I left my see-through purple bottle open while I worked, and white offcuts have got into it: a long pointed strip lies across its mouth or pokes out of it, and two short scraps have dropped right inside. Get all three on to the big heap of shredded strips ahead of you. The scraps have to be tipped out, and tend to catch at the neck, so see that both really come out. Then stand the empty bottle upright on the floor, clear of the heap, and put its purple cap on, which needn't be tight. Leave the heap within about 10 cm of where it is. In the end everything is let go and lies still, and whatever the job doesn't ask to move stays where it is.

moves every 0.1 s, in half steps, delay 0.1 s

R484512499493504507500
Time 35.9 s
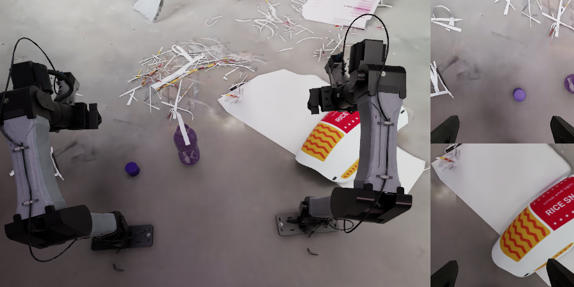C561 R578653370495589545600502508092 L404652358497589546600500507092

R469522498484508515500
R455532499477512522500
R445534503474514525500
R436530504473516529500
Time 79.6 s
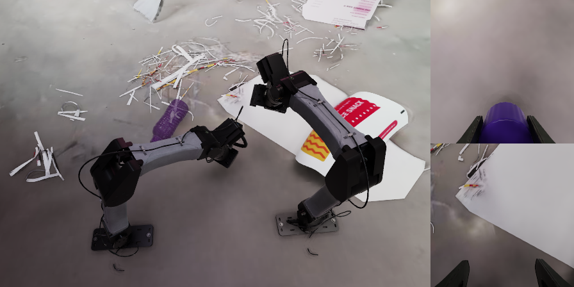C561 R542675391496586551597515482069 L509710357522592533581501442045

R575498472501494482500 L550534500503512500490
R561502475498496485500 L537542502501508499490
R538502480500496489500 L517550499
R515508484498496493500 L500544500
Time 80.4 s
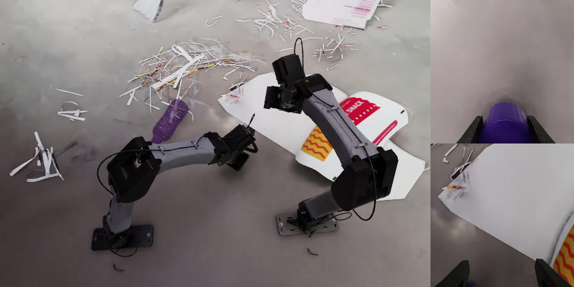C561 R552674389502585552598507484069 L518717358527590534578500437045

R509508487 L483532492496500507526
R509508487 L484530493496500507516
R509508487 L484530493495500506500
R509508487 L484528493495500506500
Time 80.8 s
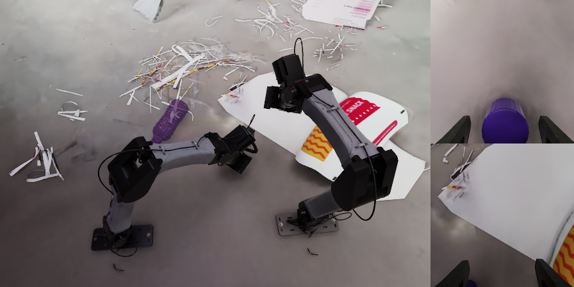C561 R552674389502585552599507484069 L518717358527590534578501437069

R509508487 L484528493495500506500
R508504491 L481514488496500507500
R505502494 L477502484496500507500
R506502497 L472472477
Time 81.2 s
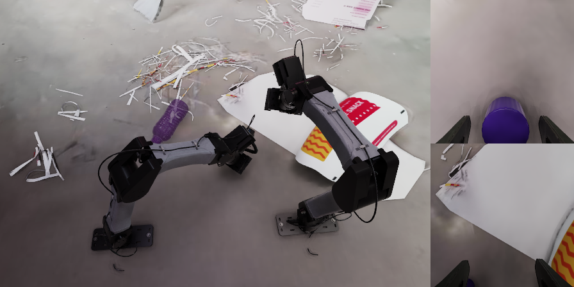C561 R552674388502586552599507485069 L517718357526591533577501437069

R504502498 L472442474
R504502498 L481424479
R504502498 L474408495504498490505
R504502498 L461410507503496491505
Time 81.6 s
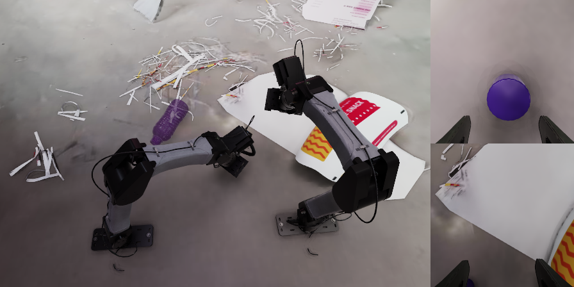C561 R552674388502586552599506485069 L512712353521593530577503436071

R503502497 L466430512501496493500
R503502497 L456438530500494494505
R504502498 L442444539497492497505
R503502497 L440450537499494499500
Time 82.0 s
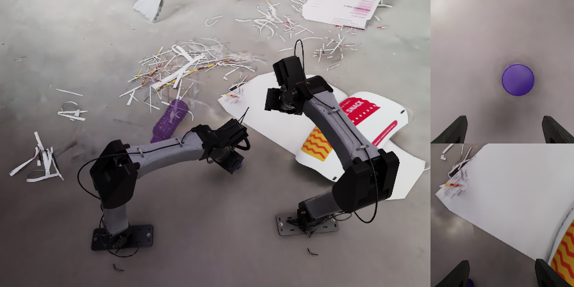C561 R552674388502586552599506485069 L507706353519594528578503437077

R487516482496492499500 L441448543500494494506
R469528466494486497500 L436450545500494494506
R458536458494480497500 L429454546497494497500
R446536455494476497500 L427460549499494499505
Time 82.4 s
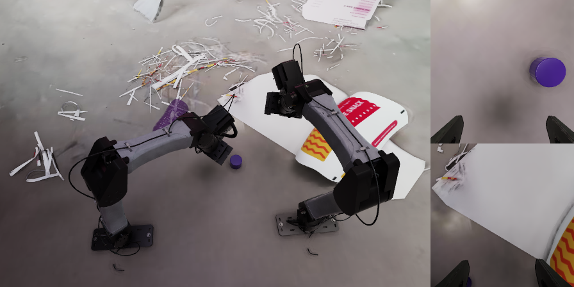C561 R551677385502587549599505488069 L496702360515595525581503441084

R445538454496474496500 L428464548497496497505
R443540452496474496500 L425466548497496497500
R459528465497482497500 L447468536
R462528465497482497500 L447470536501498496500
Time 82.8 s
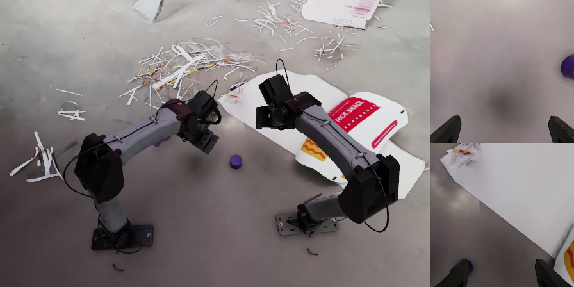C561 R543684377498589546600502501069 L484699367512597522584502445088

R458530460499480499500 L439474536500498497500
R449538449496474499500 L425476545499494499500
R461530463496480499500 L440478537
R459530462496480499500 L443484534499496499500
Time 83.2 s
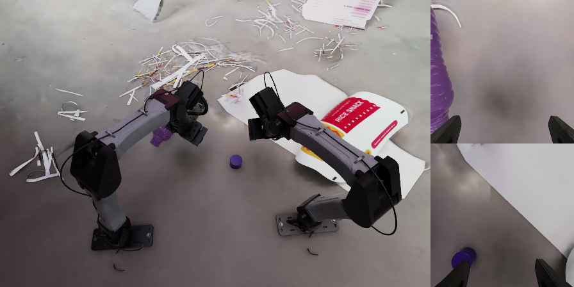C561 R537689370494589544599501512069 L474697373510597520586502448088

R453534456496478499500 L438492535496496499500
R449542444494474497500 L425496542494494500500
R463530460496482499500 L443502532
R465528462497482500500 L446512529493498502500
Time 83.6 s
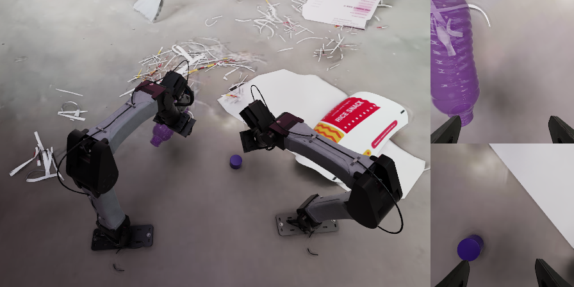C561 R531695363491591541597499524069 L464695379509598520588502452088

R463528460497482500500 L444514527493498502500
R463532455496480499500 L440512532493496502500
R469528463497484500500 L446510526494496500500
R473522470497488500500 L458510521
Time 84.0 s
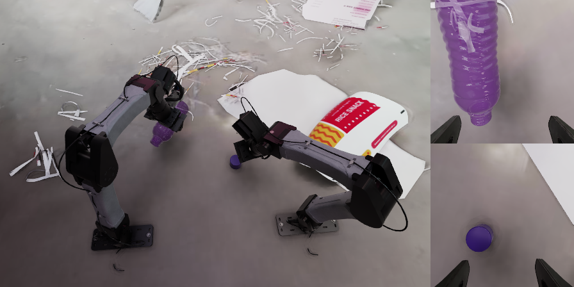C561 R526699357488591539594498533069 L456696383507598517589502454088

R476520473497490500500 L465510517496500499500
R479518475497490500500 L468510514494498500500
R482518478497492500500 L472510512
R484516479497494500500 L473510511
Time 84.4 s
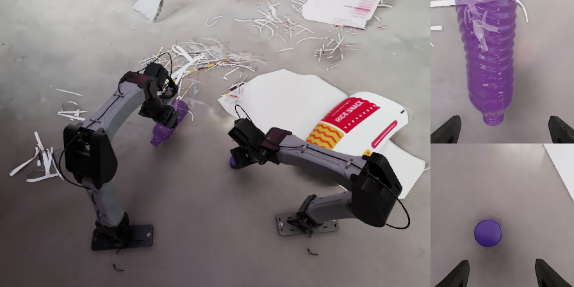C561 R523702354486591538592498539069 L451696386506598516589502455088

R482514481497494500500 L476510511
R484516482496494502500 L475510509496496499500
R485516484496494502500 L475510509496496499500
R488516483497496500500 L479510508
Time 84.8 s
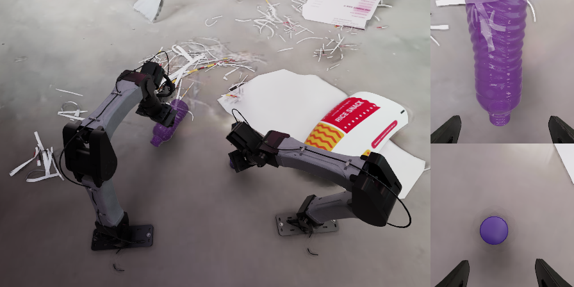C561 R521703352484591537591498542069 L448696387506599516589502455088

R487512485 L483510506
R490510488 L489510503
R493508493 L490508502
R493508493 L490508502
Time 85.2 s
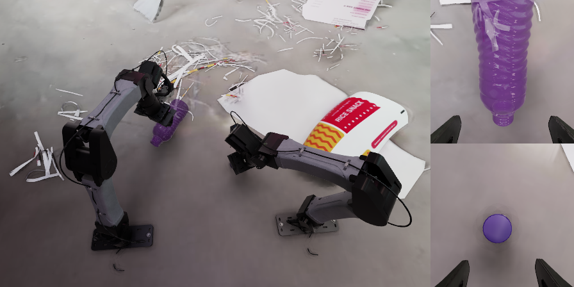C561 R520704351484592537590498544069 L447696388505599516590502455088

R493508493 L490510502
R494508495 L490508502
R493508493 L490508502
R493508493 L490508502
R493508493 L490508502
R493508493 L490508502
R493508493 L493508502
R497508494 L497506500
R498508496
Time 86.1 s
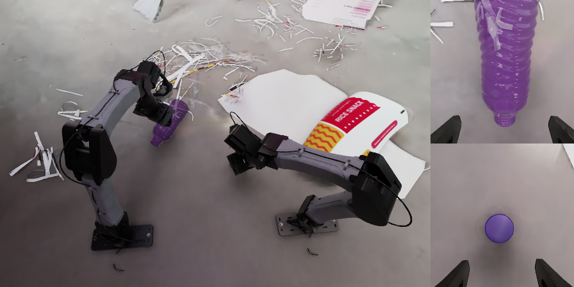C561 R520704350483591537590499544069 L446697388506599515590501456088

R500508497
R499506499
R499506499
R499506499
R499506499
R499506499
R500506497
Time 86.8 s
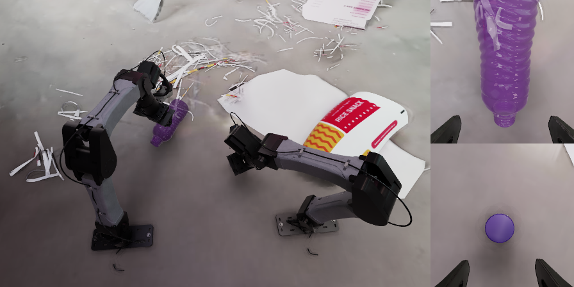C561 R520704350483591537590499544069 L446697388506599515590501456088

R499504499
hold
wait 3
L503528506
L505556510
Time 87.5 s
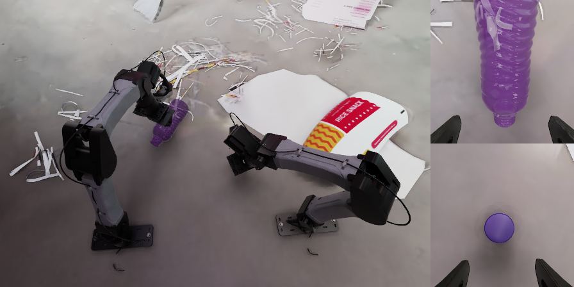C561 R520705350484592536590498544069 L446697389506599516590501456088

R492524509 L507580510499500499500
R484548520 L507594501
R487570523 L507588501496500499500
R494576524493498496500 L508580500
